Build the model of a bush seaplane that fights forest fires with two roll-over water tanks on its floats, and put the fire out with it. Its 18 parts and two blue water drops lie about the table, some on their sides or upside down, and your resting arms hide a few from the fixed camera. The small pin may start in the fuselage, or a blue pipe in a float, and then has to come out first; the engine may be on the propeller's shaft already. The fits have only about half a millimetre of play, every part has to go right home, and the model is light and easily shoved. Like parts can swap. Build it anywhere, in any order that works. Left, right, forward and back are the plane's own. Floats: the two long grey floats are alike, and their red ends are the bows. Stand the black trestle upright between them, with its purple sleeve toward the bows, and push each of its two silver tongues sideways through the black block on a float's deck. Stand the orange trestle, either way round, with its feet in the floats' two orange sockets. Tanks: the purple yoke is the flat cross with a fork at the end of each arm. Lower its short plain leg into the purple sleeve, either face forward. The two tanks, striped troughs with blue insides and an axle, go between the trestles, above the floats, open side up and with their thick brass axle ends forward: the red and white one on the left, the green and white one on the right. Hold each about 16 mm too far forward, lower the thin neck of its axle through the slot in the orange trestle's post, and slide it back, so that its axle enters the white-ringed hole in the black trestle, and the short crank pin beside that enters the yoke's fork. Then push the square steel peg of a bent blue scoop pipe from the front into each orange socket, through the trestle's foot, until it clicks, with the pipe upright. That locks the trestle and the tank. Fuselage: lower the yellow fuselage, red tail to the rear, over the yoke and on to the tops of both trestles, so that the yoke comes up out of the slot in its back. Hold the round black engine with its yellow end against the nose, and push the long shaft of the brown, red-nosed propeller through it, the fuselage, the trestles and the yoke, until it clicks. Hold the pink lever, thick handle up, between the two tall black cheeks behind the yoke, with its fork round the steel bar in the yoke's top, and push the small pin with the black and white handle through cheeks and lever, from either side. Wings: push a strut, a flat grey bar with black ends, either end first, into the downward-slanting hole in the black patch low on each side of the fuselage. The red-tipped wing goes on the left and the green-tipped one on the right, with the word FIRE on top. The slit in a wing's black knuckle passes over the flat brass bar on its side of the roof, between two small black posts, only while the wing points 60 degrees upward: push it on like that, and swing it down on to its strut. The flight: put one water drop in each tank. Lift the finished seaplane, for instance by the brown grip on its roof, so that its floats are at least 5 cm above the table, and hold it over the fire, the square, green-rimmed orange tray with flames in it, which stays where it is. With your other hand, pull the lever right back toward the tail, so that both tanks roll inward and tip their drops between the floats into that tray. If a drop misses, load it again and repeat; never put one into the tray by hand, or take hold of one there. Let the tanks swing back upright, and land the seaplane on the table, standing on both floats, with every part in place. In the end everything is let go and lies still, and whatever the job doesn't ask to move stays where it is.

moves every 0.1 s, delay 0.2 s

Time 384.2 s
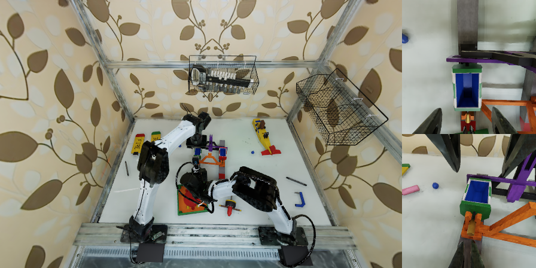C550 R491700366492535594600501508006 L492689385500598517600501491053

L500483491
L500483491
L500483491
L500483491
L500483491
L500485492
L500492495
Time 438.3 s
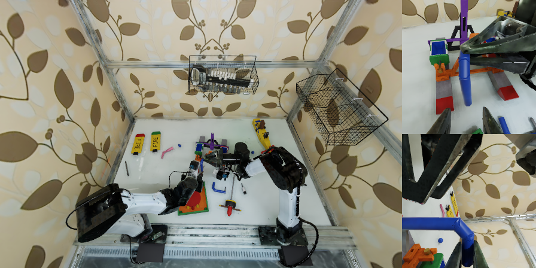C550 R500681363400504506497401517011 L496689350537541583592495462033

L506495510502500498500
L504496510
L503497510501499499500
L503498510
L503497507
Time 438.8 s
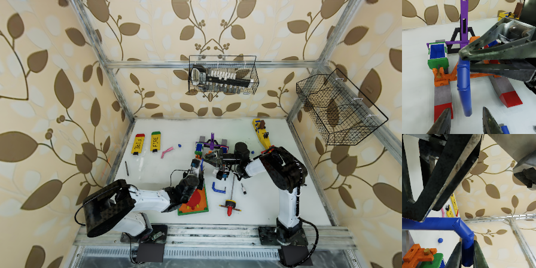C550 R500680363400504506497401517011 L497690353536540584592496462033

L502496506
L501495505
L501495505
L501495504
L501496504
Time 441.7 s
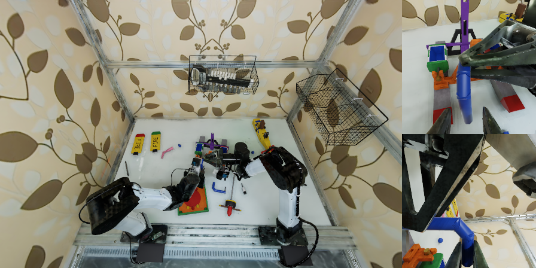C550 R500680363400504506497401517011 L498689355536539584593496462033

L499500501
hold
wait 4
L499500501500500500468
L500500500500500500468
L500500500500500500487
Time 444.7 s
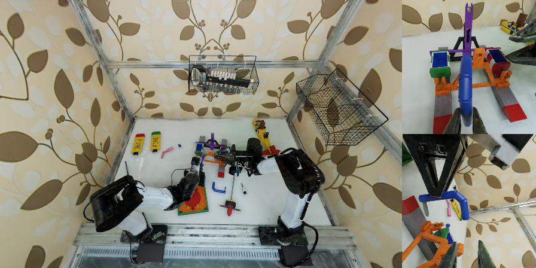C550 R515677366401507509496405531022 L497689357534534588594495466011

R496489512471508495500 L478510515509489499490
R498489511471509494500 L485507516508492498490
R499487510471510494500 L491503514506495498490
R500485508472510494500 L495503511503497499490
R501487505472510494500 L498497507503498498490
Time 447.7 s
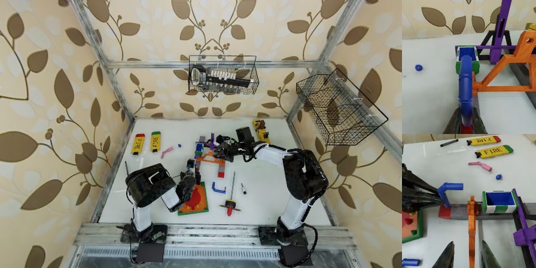C550 R515685373415551515519504598027 L489698364520525595598500480011

R499495505 L498502499
R499494505 L498502499
R499495505 L498502499
R499495505 L498502499
R499495505 L498502499
R499495505 L498502499
R499495505 L498502499
R499495504 L498502499
R500496503 L498502499
R500498502 L498502499
L498502499
L498502499
L498502499
L498501499
L498501499
R498500502 L499501500
R496501503501501500500 L500502500
R492503503502502500500 L501503501500499501490
R489506502 L502504503500498501490
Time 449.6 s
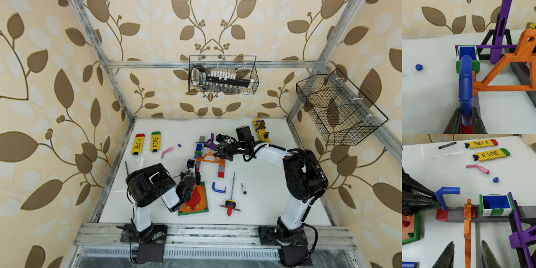C550 R514684375415550516520502598027 L488699364519526595598500480011

R490507502 L503502503
R493509501 L504500503
R494509501 L504499502
R493507500 L504499502501499499490
R494506500 L505498502
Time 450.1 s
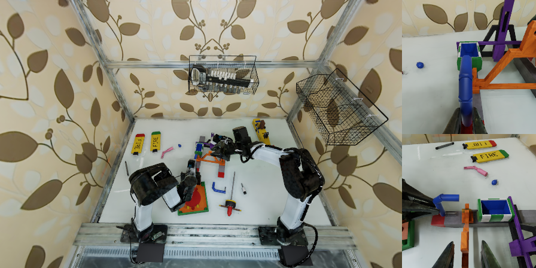C550 R511686376415550518521500598027 L488701365517527595598502482011

R495506499 L504498502
R496505499 L504498501
R497504499 L503498501
R498504499 L504497501
R499504499 L504497501
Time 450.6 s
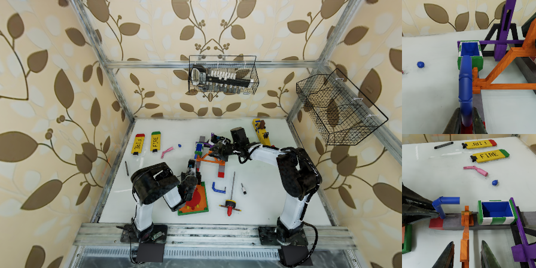C550 R509687376415550519521500598027 L488701365516527595598503483011

R500503498 L504497500
R500503498 L504497500
R500503498 L503497501
R500503498 L503497501
R500503498 L504497501
R500503498 L504497500
R500503498 L504497500
R500503498 L504497500
R500503498 L504497500
R501503498 L504497500
R501503498 L503497501
R501503498 L503497501
R501503498 L503498500
R501503498 L503498500
R501503498 L503498500
L503498500
L503498500
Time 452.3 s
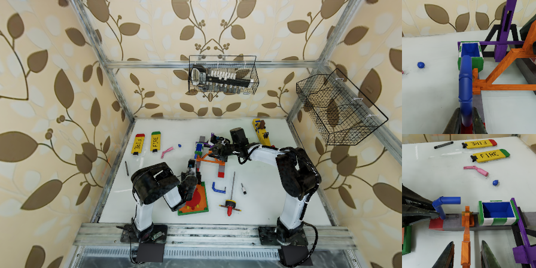C550 R508688376415550519521500598027 L488701365516526595599502483011

L503498500
R500499500500500500472 L503498500
R500500500500500500472 L503498500
R500500500500500500489 L503499500
R500500500500500500493 L503499500
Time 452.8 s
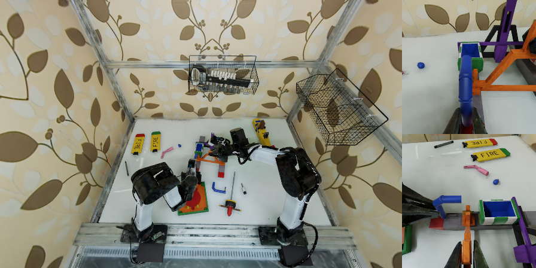C550 R508688376415550518521500598009 L488701365516526595599502483011

R500500500500500500493 L502499500
R500500500500500500493 L502499500
L502499500
L502499500
L502499500
L502499499
L502499500
L502499500
L502499500
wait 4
L501502501
L500503503499499499490
L501505504
L501504505498498499490
L500505503
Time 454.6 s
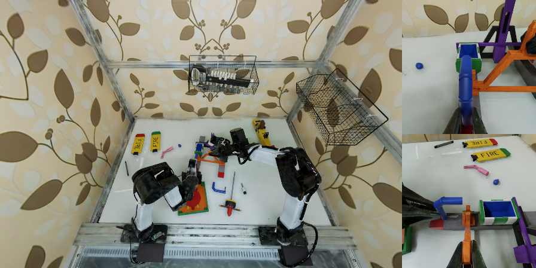C550 R508688376415550518521500598008 L489701366516526595599501483011

L498505501
L496506500
L496506500
L497505500
L497505499
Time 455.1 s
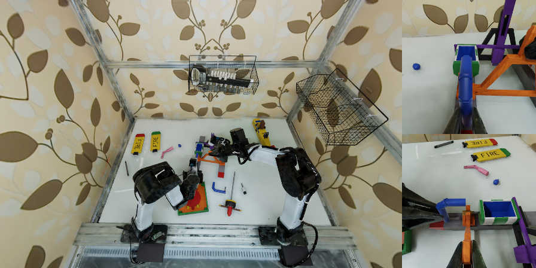C550 R508688376415550518521500598008 L490701367516526595599500484011

L497505499
L497505500
L496505500
L496505500
L497505500
L497505499
L497505500
L497505500
L497505500
L497505499
L497505500
L497505500
L497505500
L497505500
L497505500
L497504500
L497503500
L498502500
L498501500
L498501500
hold
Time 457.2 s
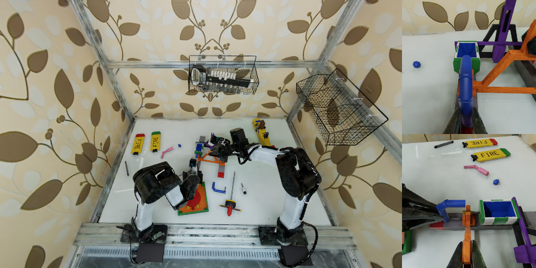C550 R508688376415550518521500598008 L490702367515527595599500484011

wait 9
L499500501
L499501501
L499501502
hold
hold
hold
hold
L502500500
L502500500
L502500500
hold
hold
hold
hold
hold
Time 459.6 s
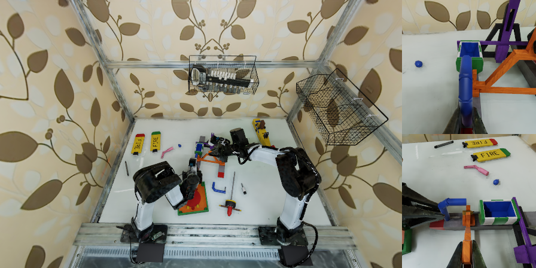C550 R508688376415550518521500598008 L489702367515527595599500485011

hold
L502499500501501500490
hold
L502499501
L501500501
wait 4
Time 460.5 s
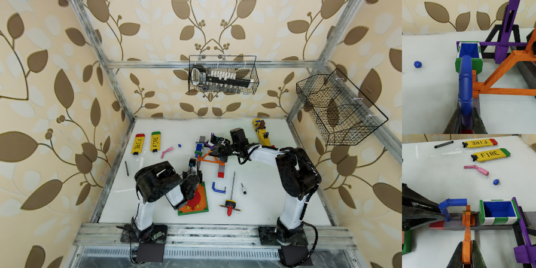C550 R508688376415550518521500598008 L490702367515526595599500485011

L500500501500501500490
L501500502
L501500503
L502500503
L501500503
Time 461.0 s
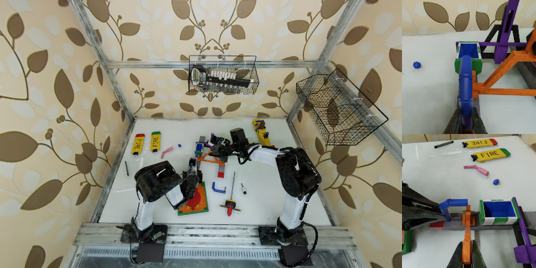C550 R508688376415550518521500598008 L490702368515526595599500484011

hold
hold
hold
hold
L500500501
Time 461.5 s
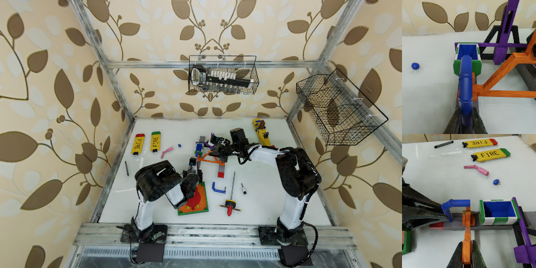C550 R508688376415550518521500598008 L490702369516526595599500483011

L501500502500501501490
L501500505
L502501508
L502501509
L502501510
L501501509
L502501509
L501501506
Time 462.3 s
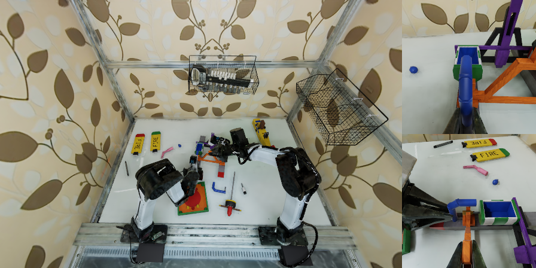C550 R508688376415550519522500598008 L491702372516526595599500483011

L501501506
L501502507
L501502506
L501501505
L500501504500499500490
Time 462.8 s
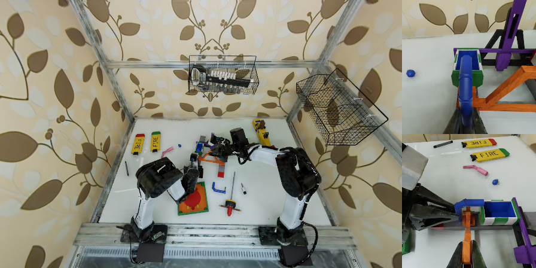C550 R508688376416550519522499598008 L491702375517526595599500483011

R500500498 L499501504
R499500498 L499501504
R499500497 L499501503
R499500497 L499501503
R499500497 L499501502
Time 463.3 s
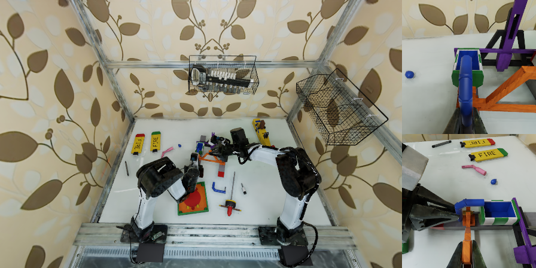C550 R509688377416550520523499597008 L492702376517525595599500483011

R499500497 L499501502
R498500496 L499501502
R498500496 L499501502
R498500497 L499501502
R498500497 L499501502
R498500497 L499501502
R498500496 L499501501
R498500496
R498500496
R498500496
R498500496 L498501501500500500514
R498500496 L498501501500500500509
R498500496 L498501497500500500507
R499500498 L502497491
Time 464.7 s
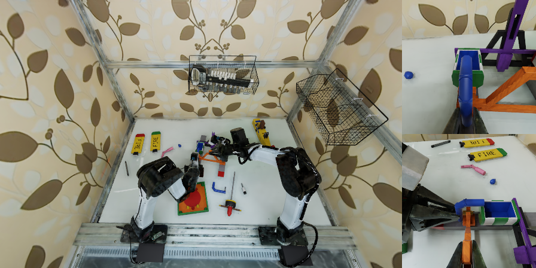C550 R509688377416550520523499597008 L491702376516526595599500483017

L501495480500501500500
L498494471
L496493461498500501500
L496488460497499500500
L496488464494499501500
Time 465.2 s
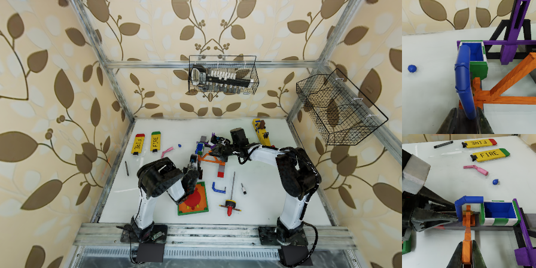C550 R509688376415550519522500598008 L490705371516530594598503482020

L496493468490499502500
L495499471486499504504
L495504471483499506500
L497505471481500507505
L500504472480500507500
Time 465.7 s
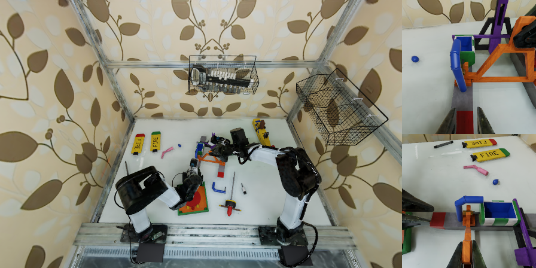C550 R509688376415550519521500598008 L491700360517540590598502480023

L501504469478501506505
L500505466476502507500
L500504462475502507505
L500502460474502507500
L501501458472502507500
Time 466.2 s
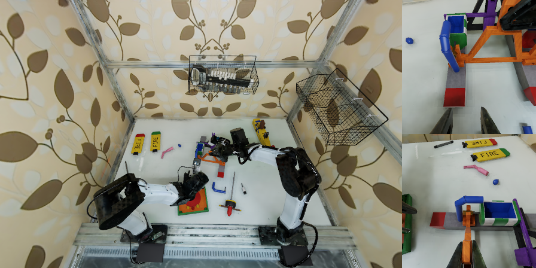C550 R509688376415550518521500598008 L493698354515558580598503479030

L501500457472503507500
L500498458472503507506
L499499459475503507506
L497500465479502506500
L497503468482502506500
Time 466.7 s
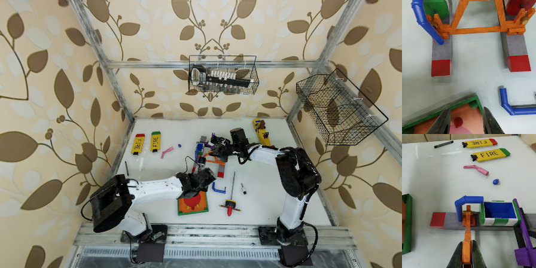C550 R509688376415550518521500598008 L497696343514580558597502475036

L497504473484502506500
L500501476487502504500
L501498479489502503500
L501498482492501502500
L503497485493501502500
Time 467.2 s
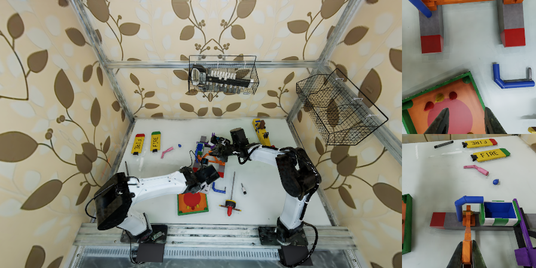C550 R509688376415550518521500598008 L498695336510591539596501473037

L505496487494502502500
L504496489496501501500
L502497490
L499498491
L499499492
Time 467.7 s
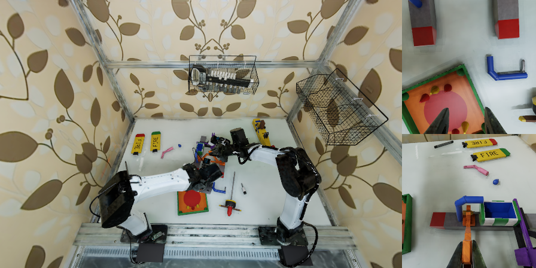C550 R509688376415550518521500598008 L500694334509594534596500472037

L500498493
L500498493
L500498493
L500498493
L500498493
L500498493
L500498495
L499497498
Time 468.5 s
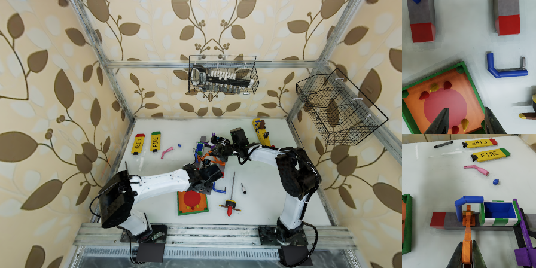C550 R509688376415550518521500598008 L500694332509594532596501472037

L499497499
L499497500
L499497500
L500497500
L500497500
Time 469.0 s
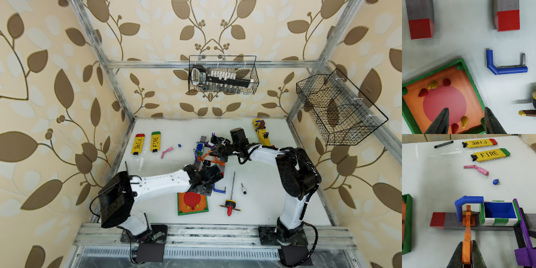C550 R509688376415550518521500598008 L500695331508594532596501472037

L499497500
L500497500
L499497501
L499497500
R501500499 L500497500
R502500498500498500493 L499497500
R503500496500497500493 L499497500
R503501494499495500493 L499497500
R504501493499494500493 L500497500
R504501491499493500493 L500497501
R504501491499493500493 L499497501
R504501490499493501493 L499497501
R504502490499493501493 L499497500
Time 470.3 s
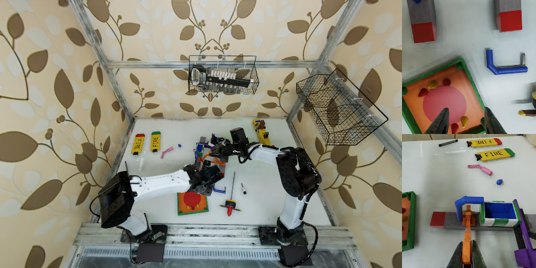C550 R509688374415551515517499599008 L500695331508594532596501472037

R505502490499493501493 L500497501
R505502489498493501493 L499497501
R505502489498493501493 L499497501
R504502489498493500493 L500497501
R504501490498493500493 L499497501
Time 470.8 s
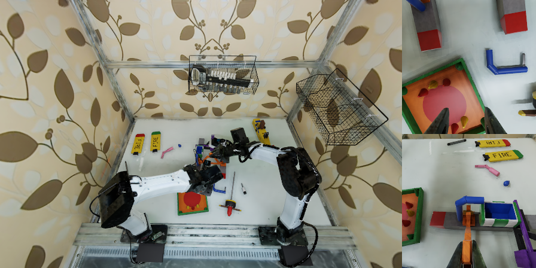C550 R509688372414550509509499600008 L500695331508594532596501472037

R504501492498494501493 L499497501
R503501493498495501493 L499497501
R503501495499496501493 L499497501
R503501497499497501493 L499497500
R502501498 L499497501
